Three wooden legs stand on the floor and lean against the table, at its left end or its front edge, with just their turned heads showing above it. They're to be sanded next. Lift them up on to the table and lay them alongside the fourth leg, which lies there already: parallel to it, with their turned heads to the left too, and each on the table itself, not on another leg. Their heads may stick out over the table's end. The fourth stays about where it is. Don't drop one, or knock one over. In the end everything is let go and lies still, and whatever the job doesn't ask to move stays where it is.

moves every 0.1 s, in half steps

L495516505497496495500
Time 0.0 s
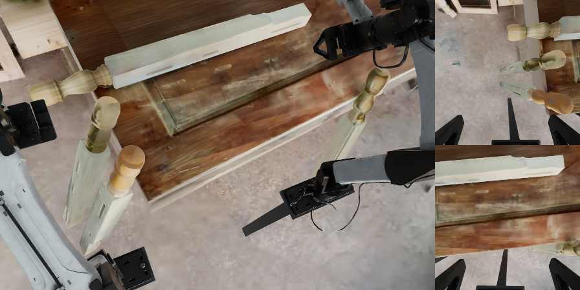C566 R594648377479588543592502540095 L438651311483590540591500541095

L490530510496492491500
L482560519490482479500
L477584524486474470500
L469612530484464462500
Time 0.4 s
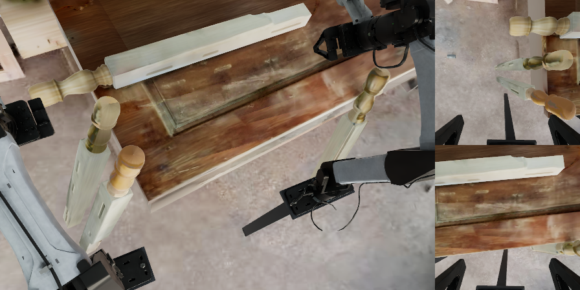C566 R594648377479588543592502540095 L435660314488594533588495547095

L468626534483458457500
L468636536485454456500
L469636538485452454500
L472638537487450454500
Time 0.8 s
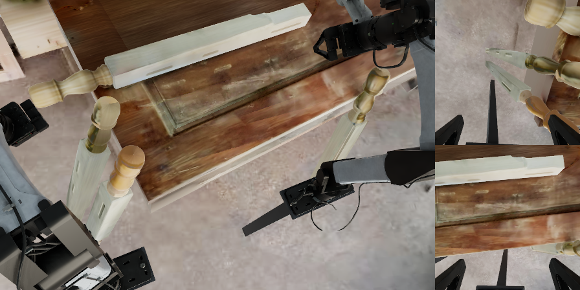C566 R594648377479588543592502540095 L430683319504598520574484566095

L476640536487450454500
L481642531487450456500
L484644529485450456500
L488644526485448456500
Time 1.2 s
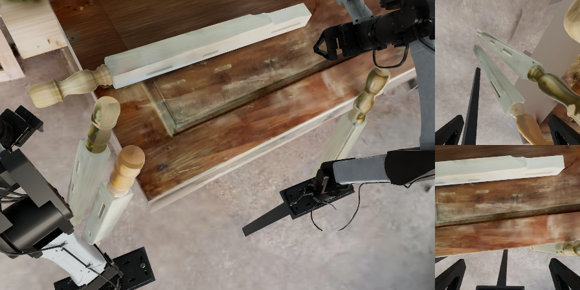C566 R594648377479588543592502540095 L425707324520597514552478582095

L491646523485446454500
L494646519485446454500
L496646518487446456500
L498644518487446456500
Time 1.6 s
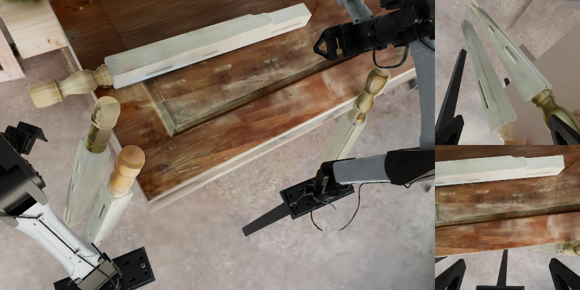C566 R594648377479588543592502540095 L424733326537592511526478594095

L498640520488446459500
L500640520488444459500
L505640515488444459500
L512642511486444458500
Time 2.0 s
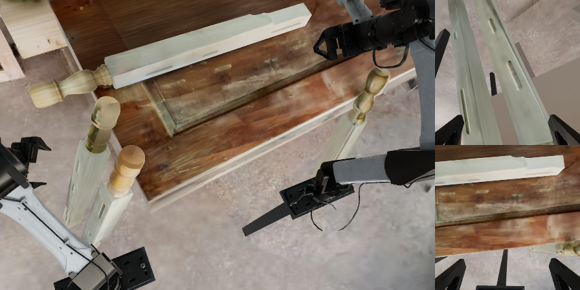C566 R594648377479588543592502540095 L423758328550585517498482598095

L514642509486444458500
L519642506487442456500
L522642503487440456500
L527626500488446459500
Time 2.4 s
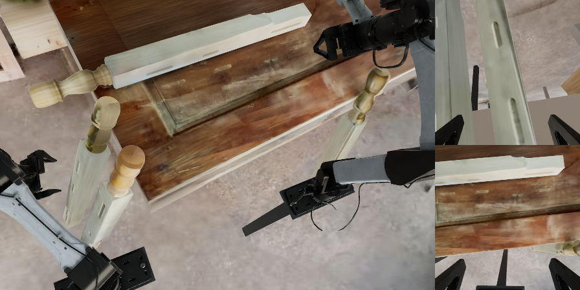C566 R594648377479588543592502540095 L424784329558577526471490595095

L529610500488450461500
L532578505490462469500
L533554507493472474500
L528524504494480480500
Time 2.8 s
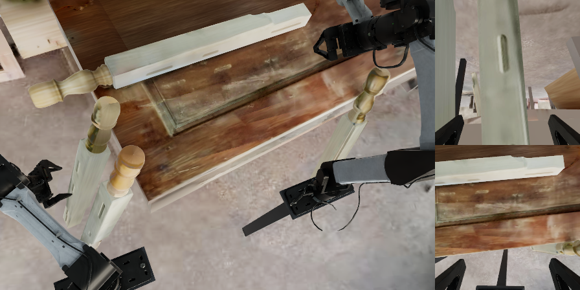C566 R594648377479588543592502540095 L426798330560573534455496589095

L524508501496486483500
L523500497495490485500
L526498491495494485500
L527498489493496484500
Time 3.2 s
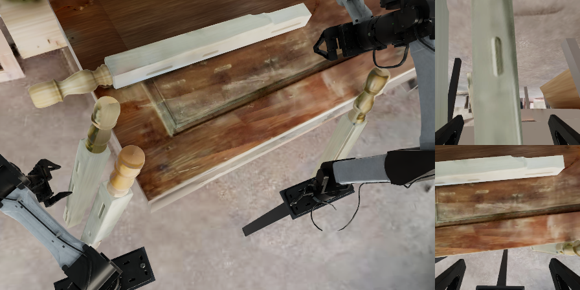C566 R594648377479588543592502540095 L425799331559572537452495587095

L530498486494496482500
L528500485493496484500
L523500487493498486500
L516500491494498491500
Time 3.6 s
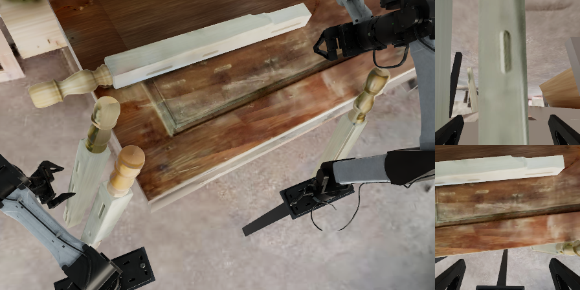C566 R594648377479588543592502540095 L428799330562569536450500587095

L507498495
hold
hold
L496500501
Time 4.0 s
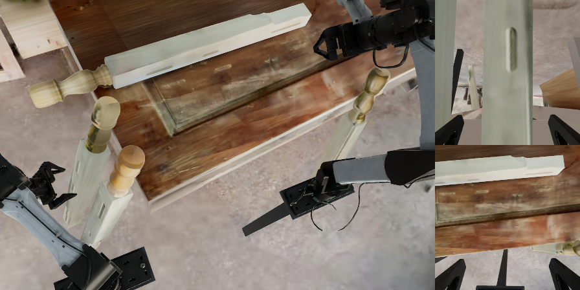C566 R594648377479588543592502540095 L429799329564569536450502586095

hold
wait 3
L511512504
L523526509502502502500
L537544516
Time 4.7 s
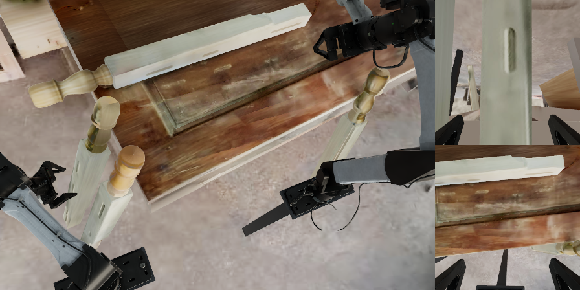C566 R594648377479588543592502540095 L430800330563569535450502587095

L550558523
L551562527
L542558532
L522544533505496505500
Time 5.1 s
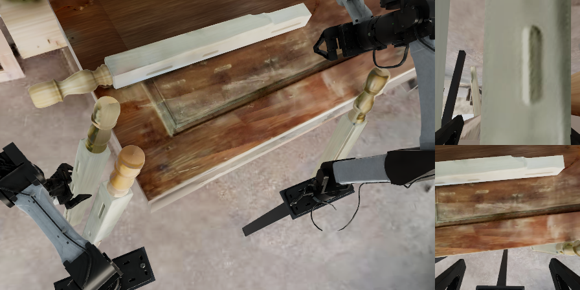C566 R594648377479588543592502540095 L440809332565569532452504588095

L509530533507496506500
L498516526507496506495
L496510520505496505495
L497506514505498503460
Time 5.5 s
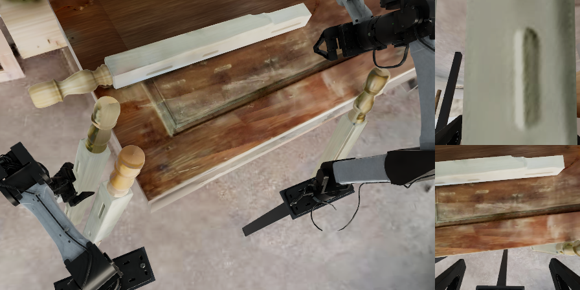C566 R594648377479588543592502540095 L441812334563569534451502587082

L498504510503498503460
L500504508503500503460
L506504501500500500460
L506504501500500500460
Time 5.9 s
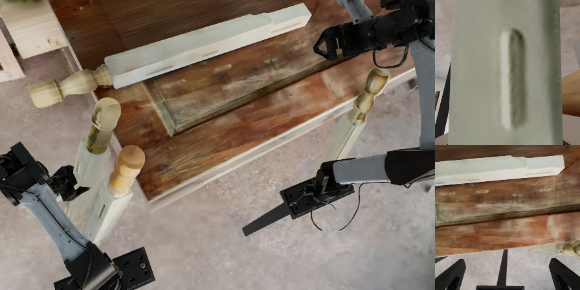C566 R594648377479588543592502540095 L440812335563569535450501587058

L504504501500500500460
L504504501
L504504501
L504504501
L504504501
L504504501
L504504501
L504504501
L504504501
L504504501
L504504501
L504504501
L504504501
L504504501
L502498498
L498494498502500498490
L495488495
L491480492503500497490
L484466488
L475452484
L454434486507500497490
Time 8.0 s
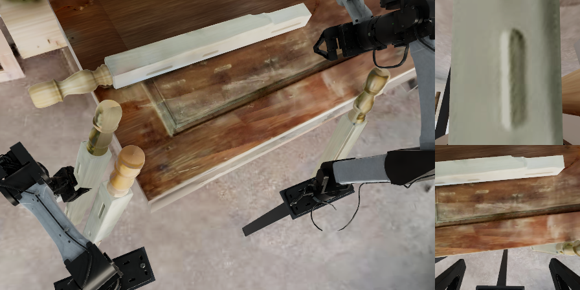C566 R594648377479588543592502540095 L441812334563569535451500587058

L429416489508498500490
L393396495511494504490
L361376501516490510490
L330352511523490515490
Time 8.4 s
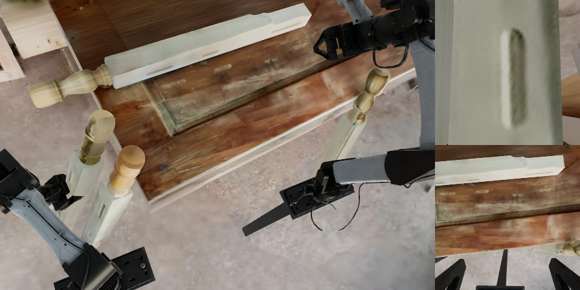C566 R594648377479588543592502540095 L433812326559573535450500586058

L312322529535492518490
L303300550549496521490
L299288561558498527490
L299284561560502533490
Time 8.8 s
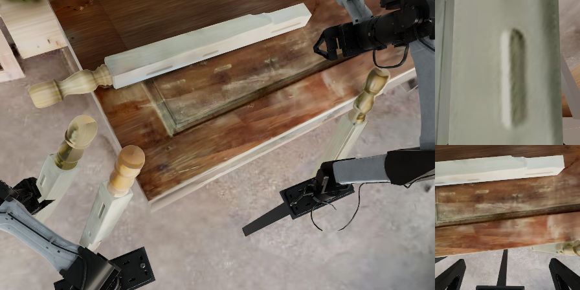C566 R594648377479588543592502540095 L410804322548578541447488584058

L300284553561504538490
L303288550561506542490
L308288549560508546490
L312286556561510550490
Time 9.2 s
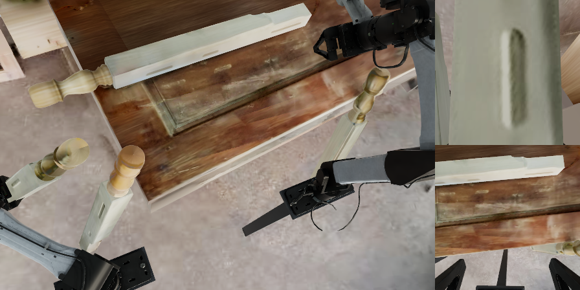C566 R594648377479588543592502540095 L390796321534580550453469582058

L314278566562512554490
L315270581563516560490
L312262593567520568490
L317256602568524574490
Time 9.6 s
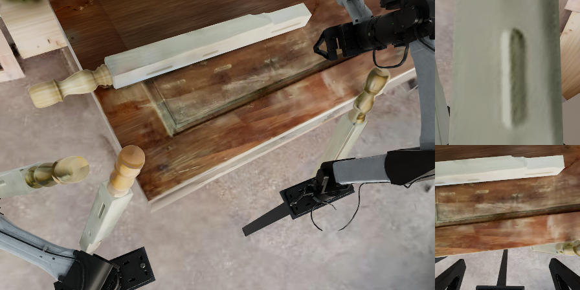C566 R594648377479588543592502540095 L376790323524580555463456582058

L322250605571528579490
L333244610573532581490
L343236614574536583490
L356226618574540583490
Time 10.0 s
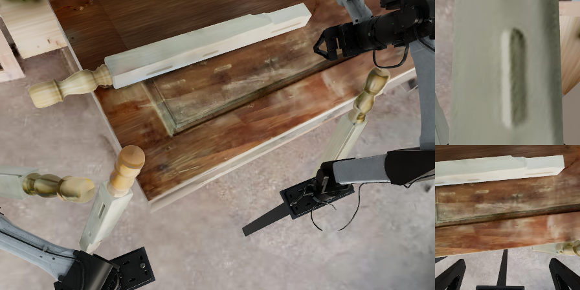C566 R594648377479588543592502540095 L367785327515580558478445581058

L363214624578544586490
L375200627579550589490
L386184631578556592490
L399168630580562595490
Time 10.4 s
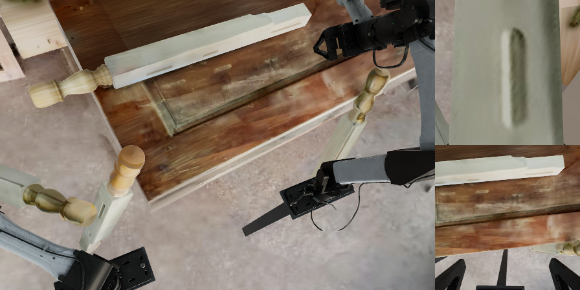C566 R594648377479588543592502540095 L364782332511577562501437578058

L407148627579566597490
L417126621581570597490
L426110615583572598490
L444102609584574596490
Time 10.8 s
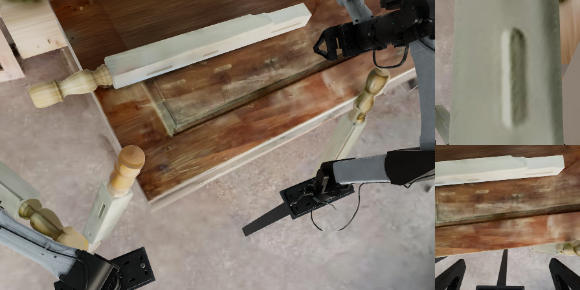C566 R594648377479588543592502540095 L366771338514575565530435569058

L464106601583574591490
L492116594582576587490
L516126587579576580490
L539134584576576576490
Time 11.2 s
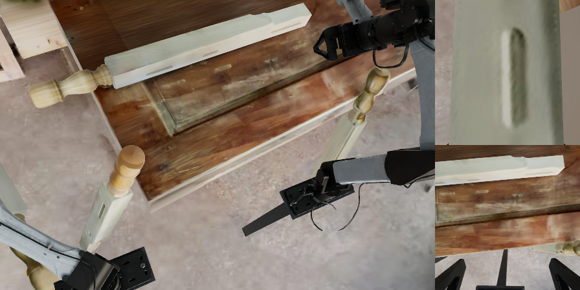C566 R594648377479588543592502540095 L372752341520573565560438551058

L554140581575574571490
L569144580574572567490
L579144580574570563490
L577158578573564559490
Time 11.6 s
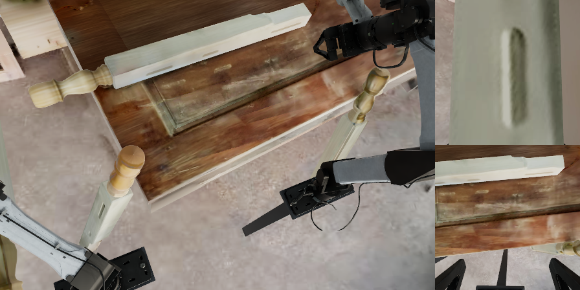C566 R594648377479588543592502540095 L388734345530574560580446527058

L574174573572558554490
L561200566570548548490
L551226556567540541490
L535252548562532534490
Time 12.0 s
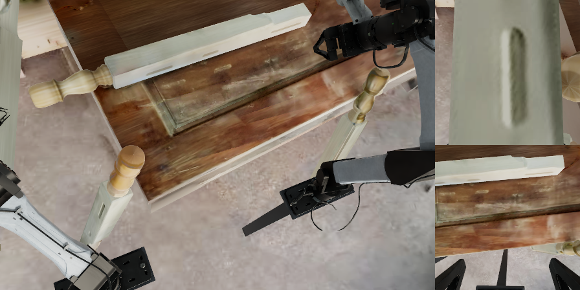C566 R594648377479588543592502540095 L400719350535574557588454506058

L524268542559524529490
L504282538560518527490
L492284535560512525490
L486284538562512526490
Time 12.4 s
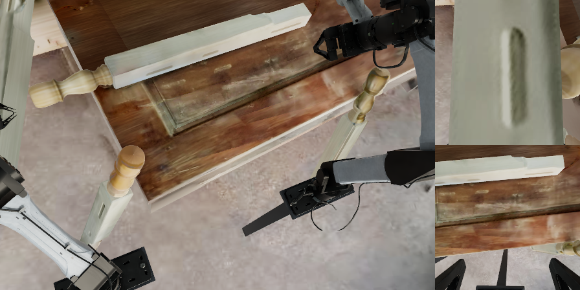C566 R594648377479588543592502540095 L404719350538574555588453502058

L485282540562510528490
L483282539562510528490
L483282541562510528490
L483286539562510526490
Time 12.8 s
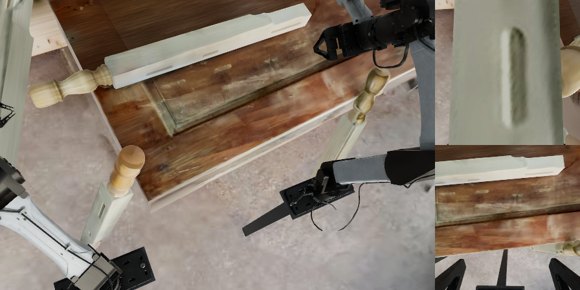C566 R594648377479588543592502540095 L404715351536574557590456500058

L488300538559510523490
L492322537554508516490
L503348535547508508490
L514380532541508501490
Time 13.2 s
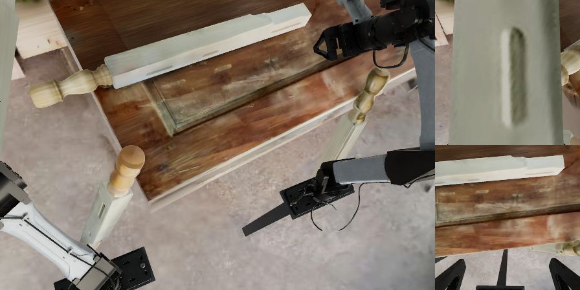C566 R594648377479588543592502540095 L399701352529570565594466494058

L523412527531508497490
L522440521524508493490
L519466518518506494490
L514482513512504492490
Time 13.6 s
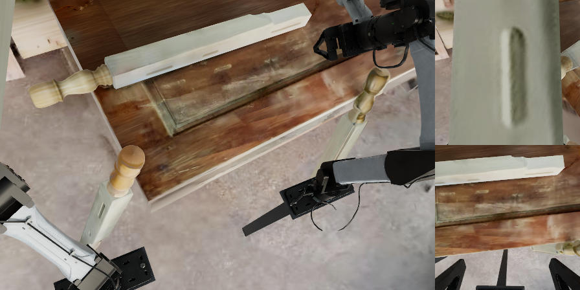C566 R594648377479588543592502540095 L400693354530565570594468490058

L510490510509504494490
L510490508508504493490
L510490508508504493490
L510490508508504493490
L509490508508504493490
L510490508508504493490
L509490508508504493490
L509490508508504493490
L509490508508504493490
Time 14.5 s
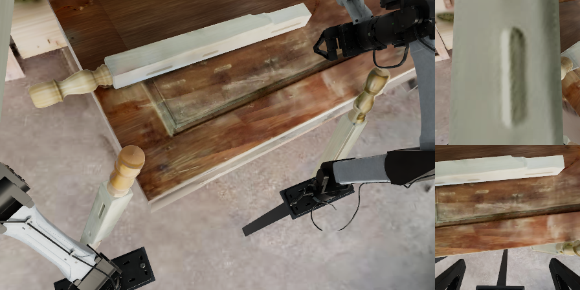C566 R594648377479588543592502540095 L400692354530565570594468490058

L511492506508504493490
L513496505506504491490
L513498505506504491490
L513498505506504491490
L525490507506506493490
L539482508505510497490
L565470514504516501490
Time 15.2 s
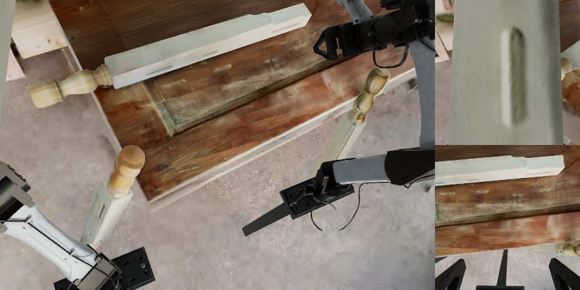C566 R594648377479588543592502540095 L401692355530565570594469489058

L587458515503522505490
L614442514501530513490
L632432512500534518490
L647430513497536524490
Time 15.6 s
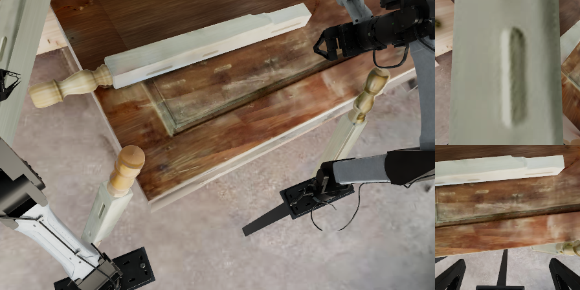C566 R594648377479588543592502540095 L418685361537566565593473474058

L652438514495536525490
L652458514493534525490
L647478513488532526490
L636496513486528528490
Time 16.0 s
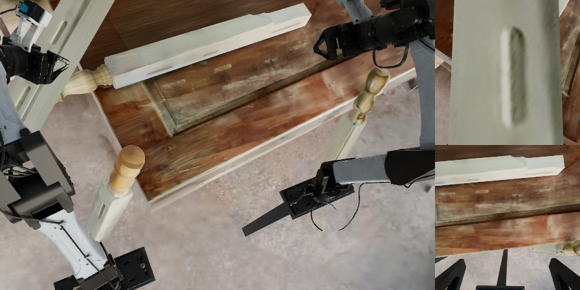C566 R594648377479588543592502540095 L446675367545569556586483452058

L628506515485524530490
L620510522489520532490
L613504528494518536490
L610502540502518537490
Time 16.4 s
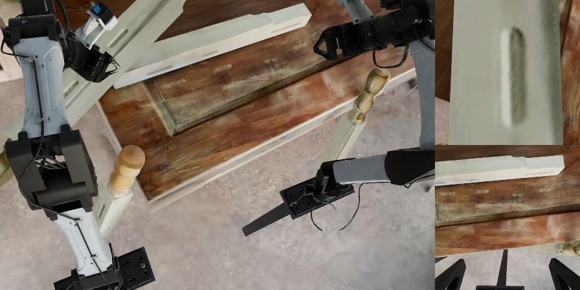C566 R594648377479588543592502540095 L473677369548577542576487437058

L608500552509516537490
L603516565512516537490
L599538574510514537490
L592574585510514539490
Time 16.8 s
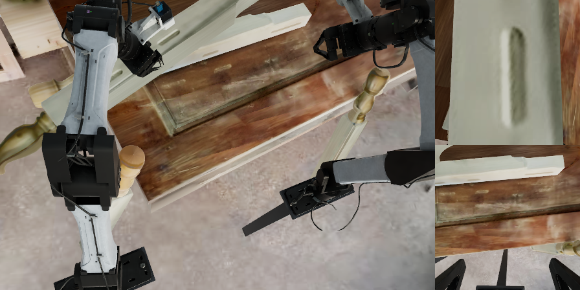C566 R594648377479588543592502540095 L498675373547580537563498423058

L583600591510512541490
L573622589511508543490
L564628591515508544490
L545626587522506541490
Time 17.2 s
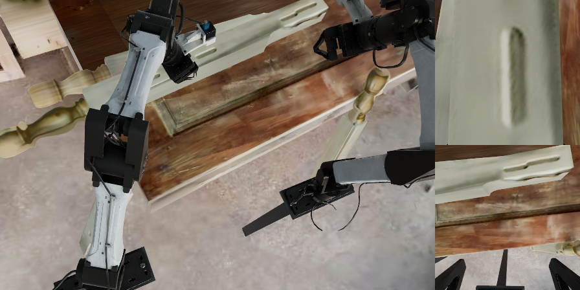C566 R594648377479588543592502540095 L519692379544586527551501414058

L531618586527504538490
L502592576519498527490
L479574569511492515490
L462558563502488509490
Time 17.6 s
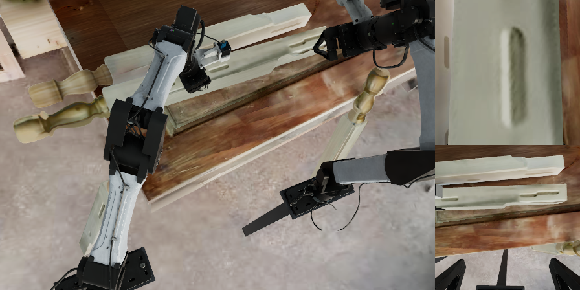C566 R594648377479588543592502540095 L527707381541588523543503410058

L456548554497486505490
L458538542495486503490
L463536529493488503490
L472542516493490505490
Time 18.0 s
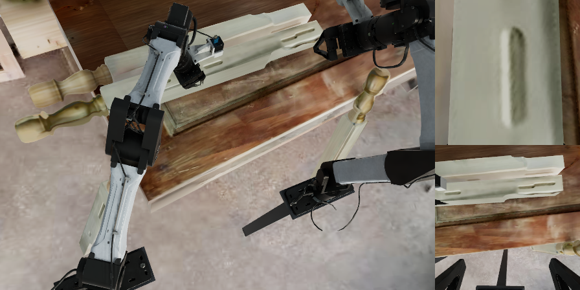C566 R594648377479588543592502540095 L524711387543588521546499411058

L477550511495492505490
L479554510496492507490
L479556512498492508490
L477562511500492508490
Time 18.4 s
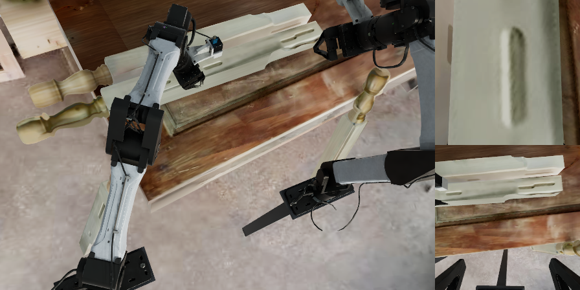C566 R594648377479588543592502540095 L524713387544588520546497411058

L477568513500492510490
L475564511500492510490
L474554515502492511490
L474546517504492511490
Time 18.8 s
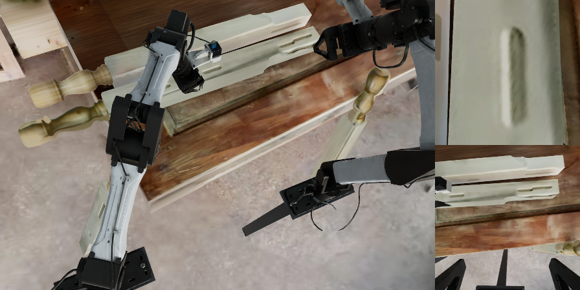C566 R594648377479588543592502540095 L524717386544588518546496411058

L474544517504492511490
L474544517504492511490
L474544517502492509490
L474544517502492509490
L474544517502492509490
L476542515502492509490
L477536513502494509490
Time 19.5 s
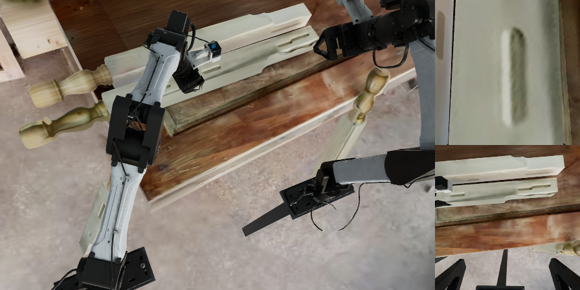C566 R594648377479588543592502540095 L524718387543588520548497412058

L479536510501496506490
L480536508501498506490
L482536506501500506490
L483534504501500506490
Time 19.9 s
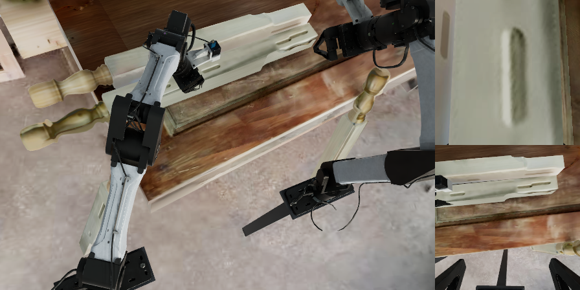C566 R594648377479588543592502540095 L524718387542588521549498413058

L483534504499500506490
L483534504499500506490
L483534504499502506490
L483534504499502506490
L483534504499502506490
L485532505499502506490
L485532505499502506490
L485532503499502506490
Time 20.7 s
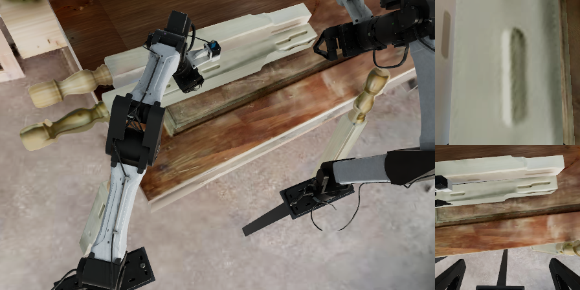C566 R594648377479588543592502540095 L524718387542588522549498413058

L485530503
L487530503
L487530501
L487530501
L487530501
L487530501
L487530501
L487528501
L487528501
L487528501
L487528501
L487528501497500503523
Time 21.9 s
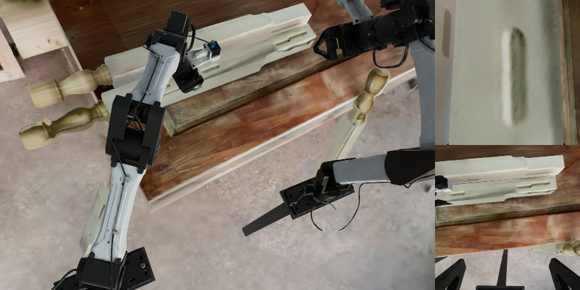C566 R594648377479588543592502540095 L523718388541588523549499413059

L487528501497500503523
L488528499495500503520
L500500500500500500500
L500500500500500500500
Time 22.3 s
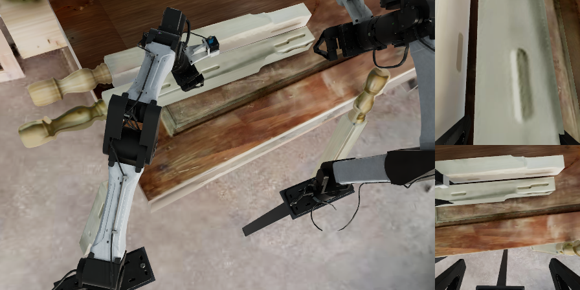C566 R594648377479588543592502540095 L525715392550582527544502410079

L498504498
L493510496494494507500
L489516494494490511500
L487518493491490514500
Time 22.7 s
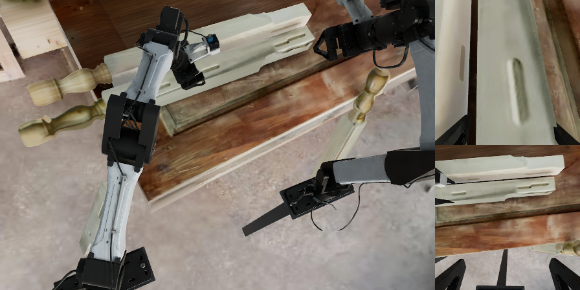C566 R594648377479588543592502540095 L526714392555579527541502409079

L488520491490488516500
L486520491490488516500
L486522491490488516500
L480502488490488516500
L476484487490488516500
L469450483490488516500
L461414479488488516500
